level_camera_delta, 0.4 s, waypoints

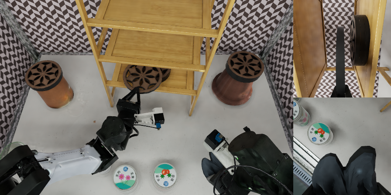R 182 568 117, -28 91 31, 75 0 66, 73. L -41 603 377, 29 -2 96, 0 100 2, 9. Camera 830, -1 86 51, 100 1 0

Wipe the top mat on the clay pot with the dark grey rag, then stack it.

R500499500501500501459 L519503539502506499491
